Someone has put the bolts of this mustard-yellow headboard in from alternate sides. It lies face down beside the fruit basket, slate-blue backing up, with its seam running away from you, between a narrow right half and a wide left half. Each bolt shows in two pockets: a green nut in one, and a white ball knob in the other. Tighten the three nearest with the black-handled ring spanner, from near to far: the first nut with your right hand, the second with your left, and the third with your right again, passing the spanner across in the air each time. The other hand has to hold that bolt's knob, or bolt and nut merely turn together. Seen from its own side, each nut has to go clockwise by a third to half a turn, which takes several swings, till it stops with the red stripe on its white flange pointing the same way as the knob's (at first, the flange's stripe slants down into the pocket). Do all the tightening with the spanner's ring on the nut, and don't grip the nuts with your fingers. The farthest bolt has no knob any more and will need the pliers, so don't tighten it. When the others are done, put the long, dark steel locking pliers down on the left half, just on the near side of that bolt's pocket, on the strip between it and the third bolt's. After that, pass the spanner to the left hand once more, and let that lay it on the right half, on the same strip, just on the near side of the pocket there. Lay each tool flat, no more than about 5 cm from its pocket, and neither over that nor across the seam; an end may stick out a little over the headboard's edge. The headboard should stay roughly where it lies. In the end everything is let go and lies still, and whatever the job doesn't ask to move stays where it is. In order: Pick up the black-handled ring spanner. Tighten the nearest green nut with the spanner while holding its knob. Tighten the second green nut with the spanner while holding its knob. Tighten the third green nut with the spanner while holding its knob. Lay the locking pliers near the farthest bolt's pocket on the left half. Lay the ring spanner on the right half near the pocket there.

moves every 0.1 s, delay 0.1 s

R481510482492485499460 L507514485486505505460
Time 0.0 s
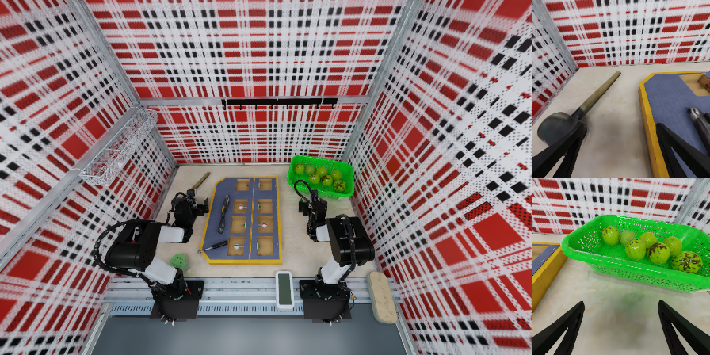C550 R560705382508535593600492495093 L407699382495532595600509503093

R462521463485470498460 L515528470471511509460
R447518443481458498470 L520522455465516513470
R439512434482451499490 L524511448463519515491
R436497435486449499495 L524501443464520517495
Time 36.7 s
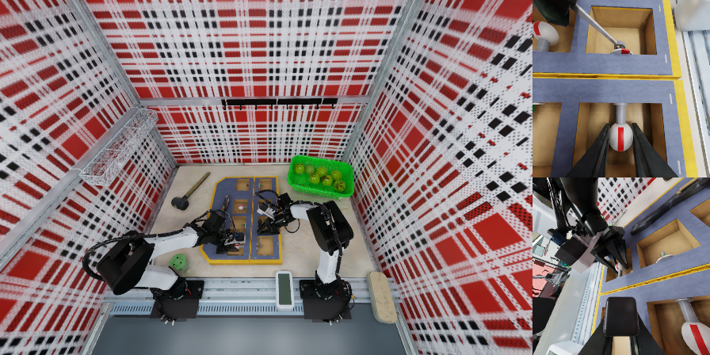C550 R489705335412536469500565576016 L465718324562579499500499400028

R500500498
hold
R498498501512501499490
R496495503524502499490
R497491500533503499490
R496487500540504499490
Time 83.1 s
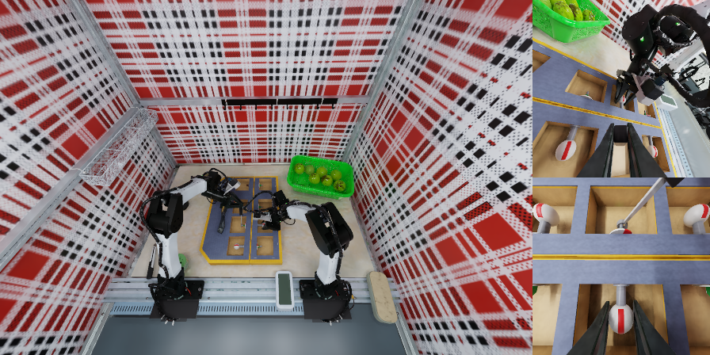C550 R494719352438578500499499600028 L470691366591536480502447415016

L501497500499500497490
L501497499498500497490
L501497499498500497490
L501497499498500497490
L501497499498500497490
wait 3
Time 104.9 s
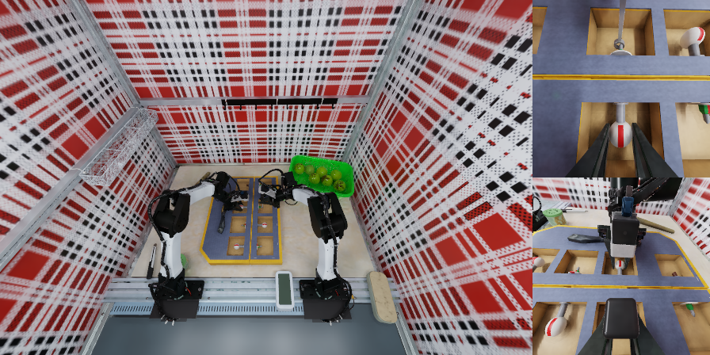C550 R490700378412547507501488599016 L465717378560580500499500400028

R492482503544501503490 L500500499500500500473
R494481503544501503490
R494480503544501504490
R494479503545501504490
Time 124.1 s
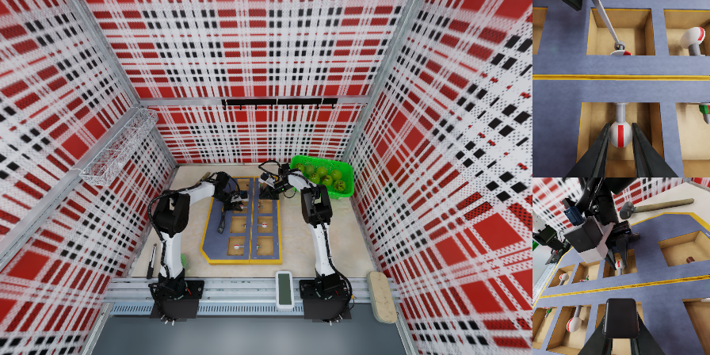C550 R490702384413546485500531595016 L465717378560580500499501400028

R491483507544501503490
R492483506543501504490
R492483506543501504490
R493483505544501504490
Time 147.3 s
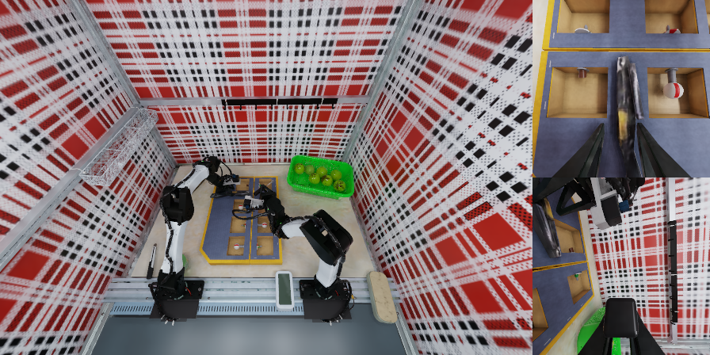C550 R492677386468505594512401510016 L451709399555583501499502400042

R484514509496502498490 L499470496491484489500
R498511505497502499490 L503463497486473482500
R505513502497502498490 L507462494481467476500
R505514501496502498490 L511466491479465474500
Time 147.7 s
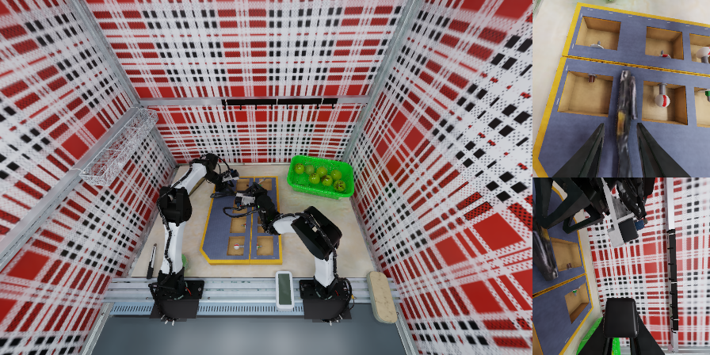C550 R484676388467504594512401509016 L453700398565576504518490402042

R505514502496502498490 L514471489475468473500
R505514502496502498490 L515474488473471473500
R505514502497502498490 L517474487470475473500
R505513502497502498490 L517475484468477473500
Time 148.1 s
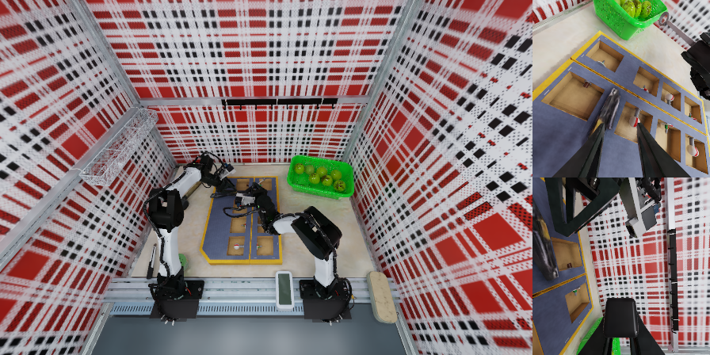C550 R484676388467505594512401509016 L458692393580559508539457419042

R505513501497501499490 L518473482466481473500
R504513501497501499490 L518472481464484473500
R503512500497501498490 L518471482463488474500
R502511500498500498490 L517472481461491476500
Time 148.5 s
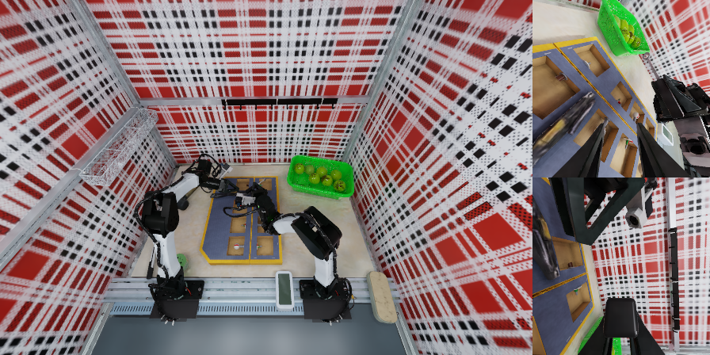C550 R485677388468506595512401510016 L463685387591540506537422449042

R501509500 L517473479460495478500
R501505500 L516473478459498479500
L514474479461502482500
R499498499 L514476479463504484500
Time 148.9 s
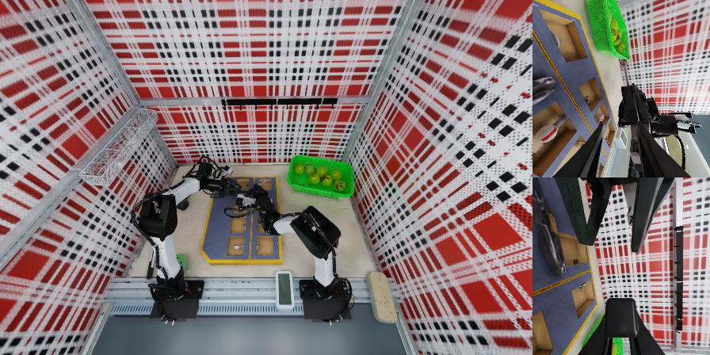C550 R485680389469508595511401512016 L468679382597523499522404483042

R499498499 L510483483473504489500
R499498499 L507492484481503493500
R498497499 L502500494491501497500
R499497500 L498507500497498500500
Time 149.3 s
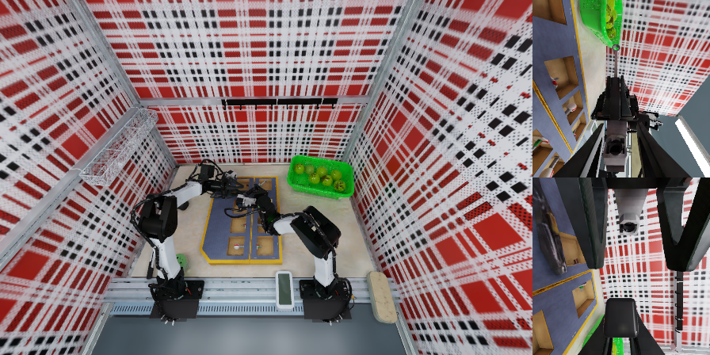C550 R485680388469508595510401512016 L471675377599510490511402513042

R499497500 L497507502
R499497500 L497508501
R499497500 L498509500
R499497500 L498509499
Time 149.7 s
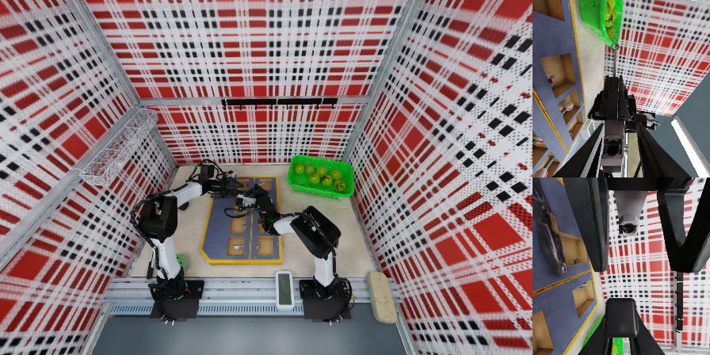C550 R485680388469508595510401512016 L471675378599509490511402514042

R499497500 L498509499
R499497500 L498509499
R500497500 L498507500
R500497500 L499503501
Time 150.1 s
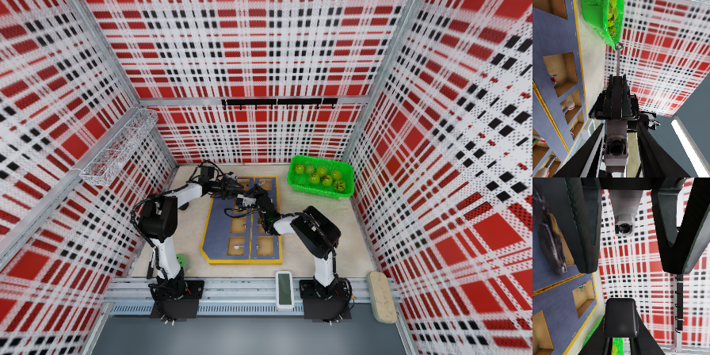C550 R485680388468508595510401512016 L471676377599509490511402515042

R500497500 L499501502503499501500
R500497500 L499501502
R500498500
R500498500
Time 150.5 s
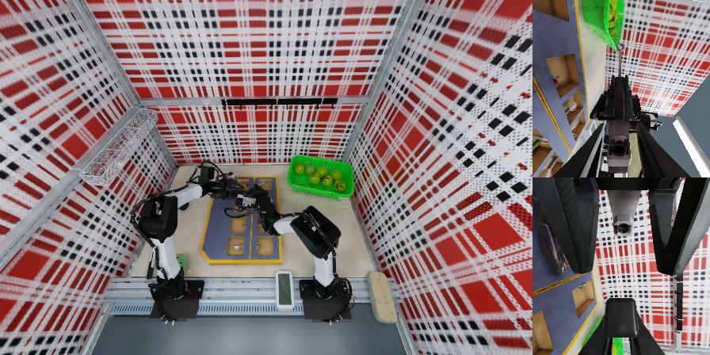C550 R485680388468508595510401512016 L471677377599510491511401513042

hold
hold
hold
L500498501
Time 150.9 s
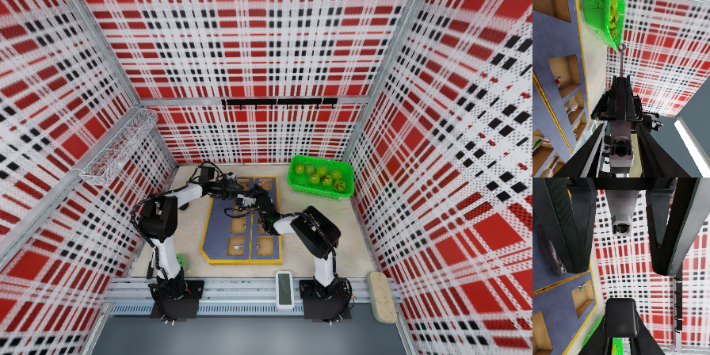C550 R485680388468508595511401512016 L471677377599511491512402513042

L500497501
L500497501
L507491503504498499500
L514485505507497498500
L522495502504497499500
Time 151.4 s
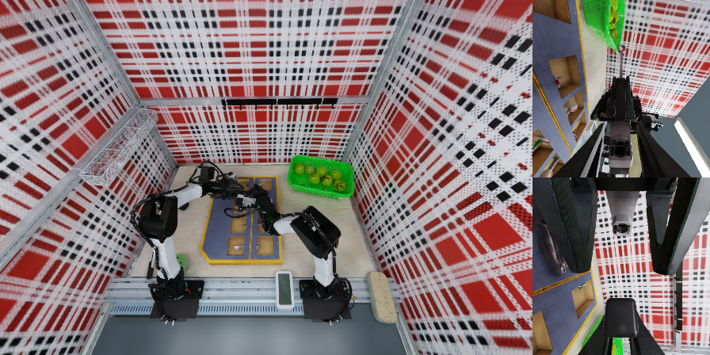C550 R485680388468508595511401512016 L472676378599511493511401511042

L528508498500499499500
L527519494495500500500
L521525494493500501500
L510518498495500501500
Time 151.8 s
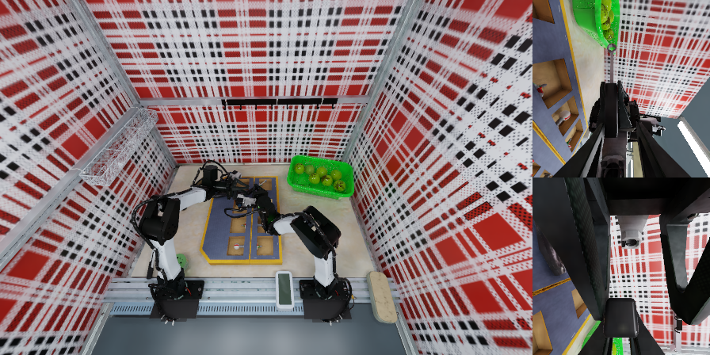C550 R485680388468508595511401512016 L479675376599510492511401509042

L503510500497500501500
L500509501
L500509501
L500508501
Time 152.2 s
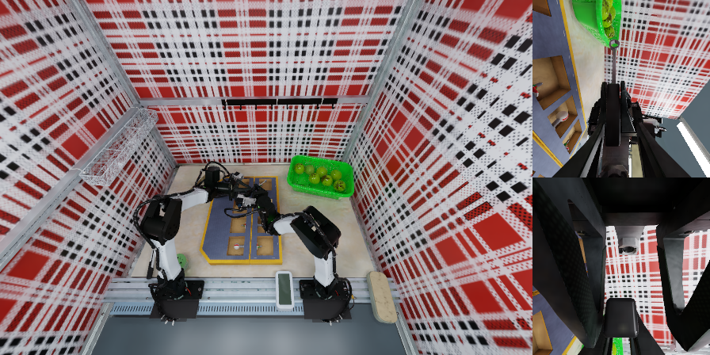C550 R485680388468508595511401512016 L480676376599510492511401511042

L501508501
L501507501
L501507501
L501507501
L501507501
L500507501
L501506501
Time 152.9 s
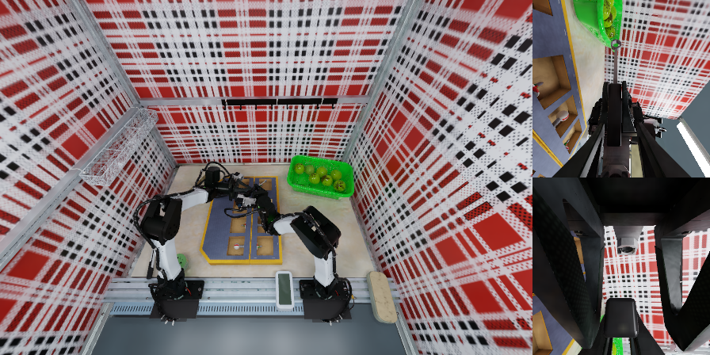C550 R485680388468508595511401512016 L480677376599510492511401511042

L500504501
hold
hold
L500500500500500499460
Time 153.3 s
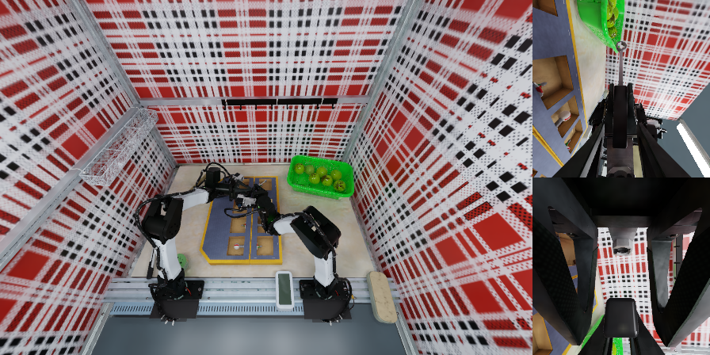C550 R485680388468508595511401512016 L480678376599511492512401512042

L500500500500500499460
L500501499499500500480
L500500499499500500485
L500500499499500500485
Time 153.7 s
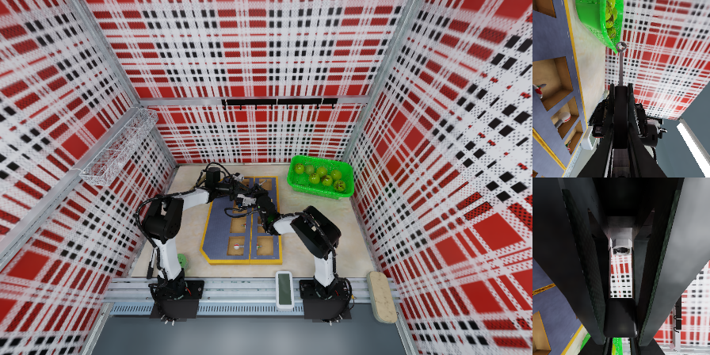C550 R485680389469507595511401511016 L481678376599510492511401511016

L500500499499500500485
hold
hold
hold
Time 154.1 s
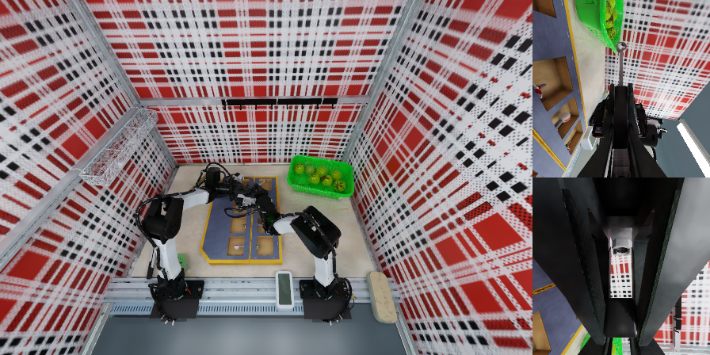C550 R485680389469507595511401511016 L481678376599510492511401511016

hold
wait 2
R501497498500501501529
R502494496501502502529
R505498486498501503523 L501506501501500501490
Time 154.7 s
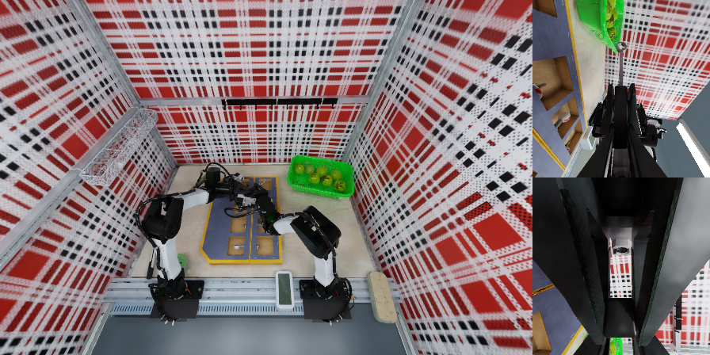C550 R486679389469507595512401511043 L481678376599510492511401512016

R507506475495499504500 L503511502502500502490
R519520464483497511500 L503519505512499506490
R529530460472495518500 L503525509522498510490
R537530462465494525500 L504527514534499514490
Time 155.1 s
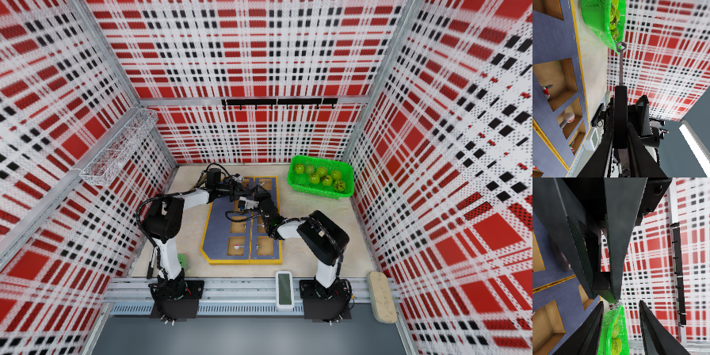C550 R489679381466511594519403518043 L480681376599513494514401509016

R538528465463493528500 L505526518543501517490
R537528467462493529500 L506525517546506519490
R533531464461491529500 L506527515545509521490
R530530461460489530500 L504527513542513523490
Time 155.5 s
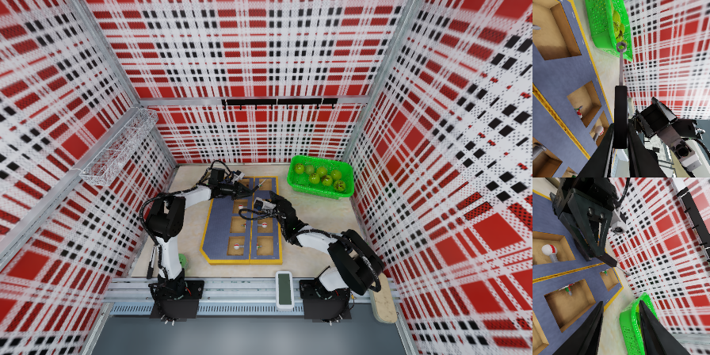C550 R506680371456526586548426547043 L482689382595531502530410468016

R529527459461488530500 L503527511540515524490
R528523458461488531500 L502526509538519524490
R526521457462486531500 L501526507537522525490
R528516460464487531500 L501525506534525525490
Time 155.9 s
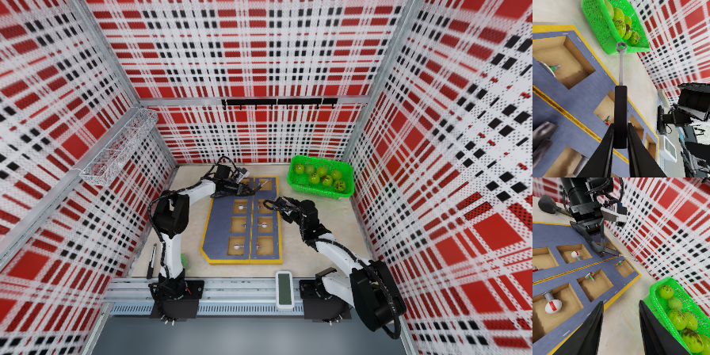C550 R521680363444532576565461565043 L483695387587550504539436433016

R529512463467488530500 L500525505532528525490
R527509475474492524500 L499524503529531524490
R523506486481495518500 L497524500526533524490
R511507494489497509500 L498522502525534523490
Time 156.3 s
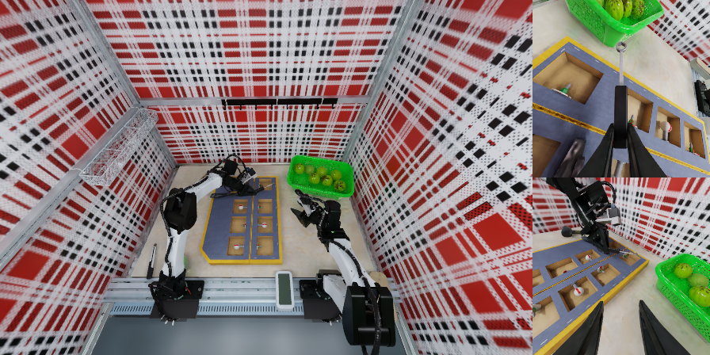C550 R534681358437533570572491569043 L485700391576565502531466412016

R503507499495498503500 L500519504524535522490
R497508499497498500500 L505520510522530517490
R497508499497498500500 L508523513519524512490
R497508499497498500500 L506530506510514507490
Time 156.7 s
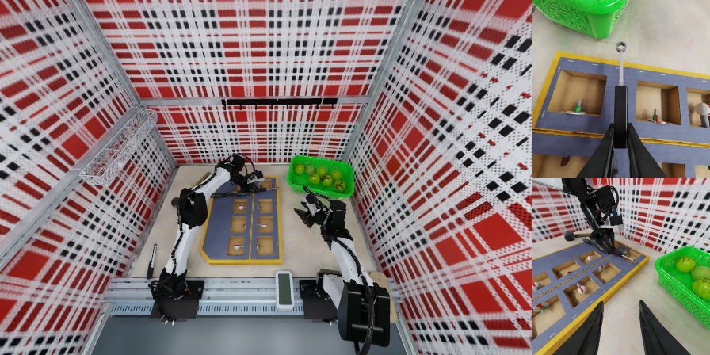C550 R536681358435532569573497569043 L487705397563577501505498400016

R497508499497498500500 L504534501503507503490
R497508499497498500500 L502527495499503502490
R497508499497498500500 L501521494498502501490
R498507499498498500500 L501505497499502500490
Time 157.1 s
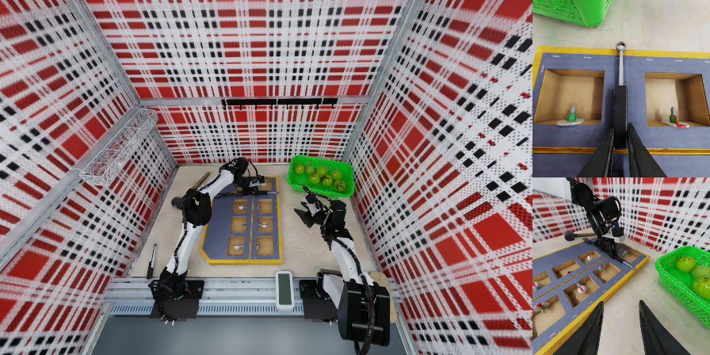C550 R536682358435533569572498569043 L488712398562579501501500400016

R498504499 L499497497499501500490
R498502499 L499497496
R499501499 L499497495
L500498495
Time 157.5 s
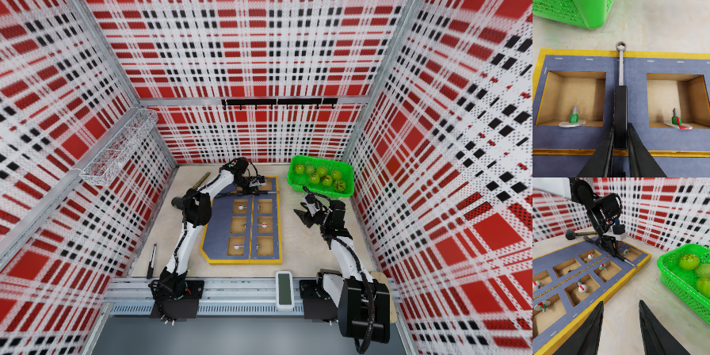C550 R536683358435534568572499570043 L488712398562578501501500400016

L500498495
L500498495
L500498495
L500498495
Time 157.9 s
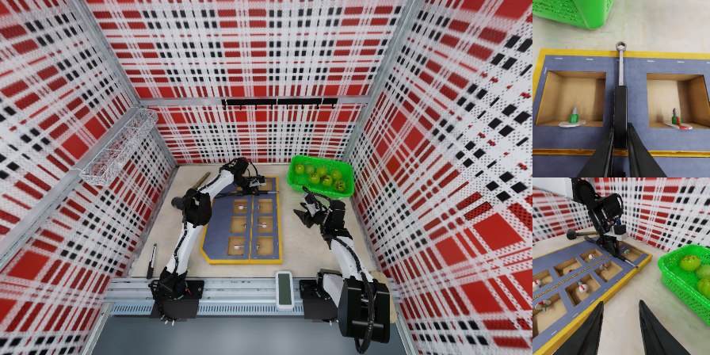C550 R536683358434534567571499570043 L488712398562578501501500400016

L500498495
L499498496
L499497497
L500497498
L500498499
L501498501
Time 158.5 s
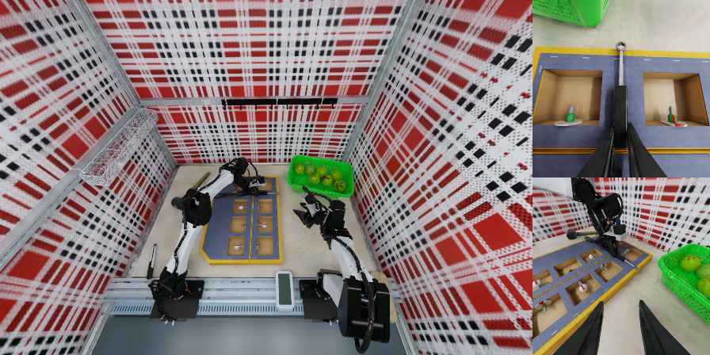C550 R536683358434534567571499570043 L488712397561579499500499400016

L501498501
L501498501
L501498502
L501498502
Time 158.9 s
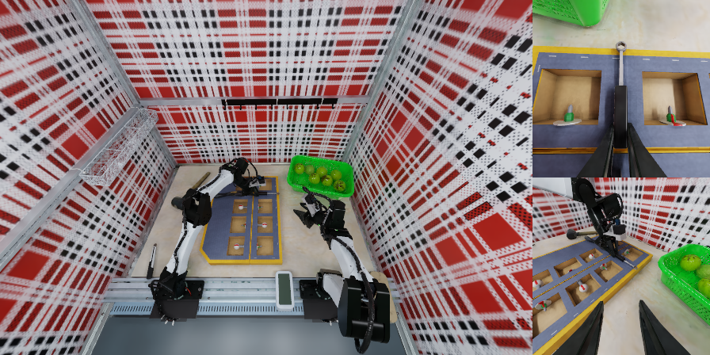C550 R536683358434534567571499570043 L487712397561579499500498400016

L501498502
L501498502
L501498502
L502497503502500499521
L502495504502500499521
L500489504503500498518
L499483504503500498500
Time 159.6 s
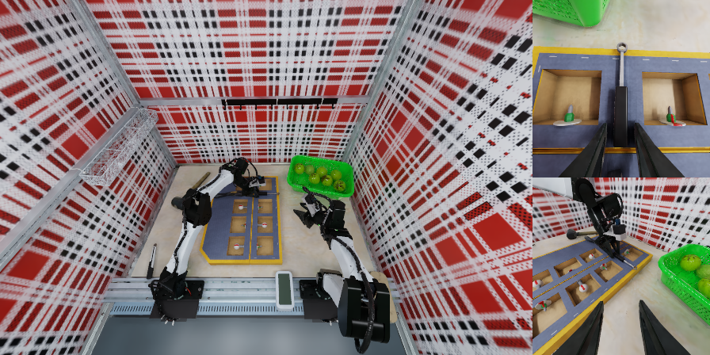C550 R536683358434534567571499570043 L488711397562579499500499400036

L498475506505500496500
L498465510507499495500
L492457510509493490500
L486451510511487486500
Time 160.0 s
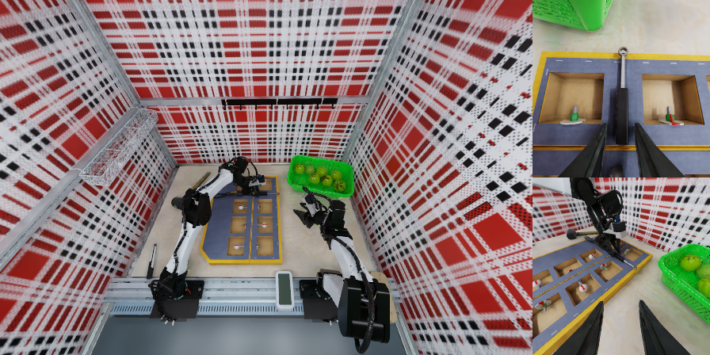C550 R536683358434534567571499570043 L488709398562578501501501400036

L478451500510481483500
L477450498511477480500
L472456487509474480500
L467461479507473480500
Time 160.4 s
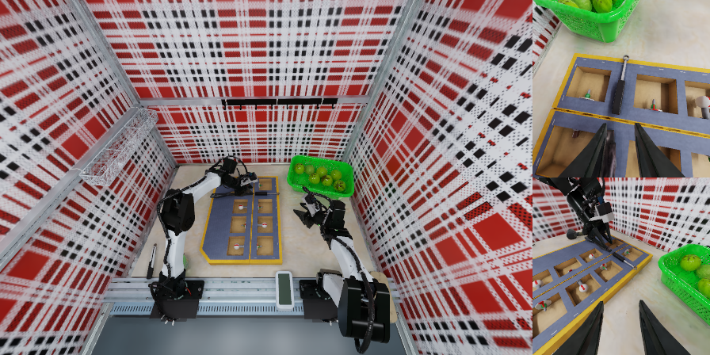C550 R536683358434534567571499570043 L479698392569571516519505402036

L467471474504476484500
L469478475503479488500
L483490486501488493500
L493502493499495498500
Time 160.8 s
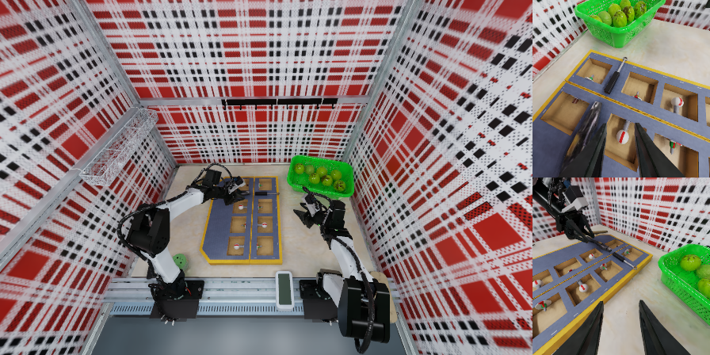C550 R536683358434534567571499570043 L468691380572562531539501408036

L498506503
L498508503
L498508503
L498508503
L498508503
L498508503
L498508503
L498507503
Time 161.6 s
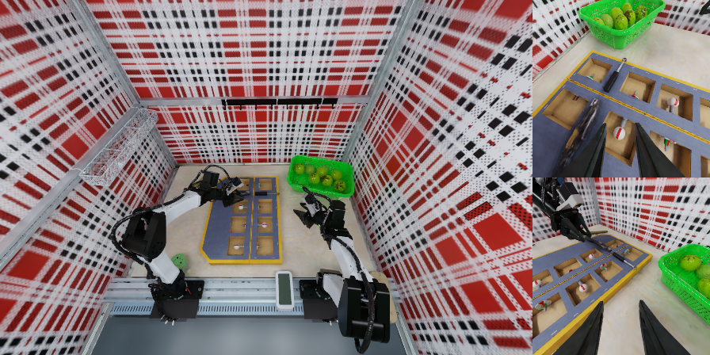C550 R536683358434534567571499570043 L467690379572561533541501409036

L498506502
L498503502
L498501501
hold
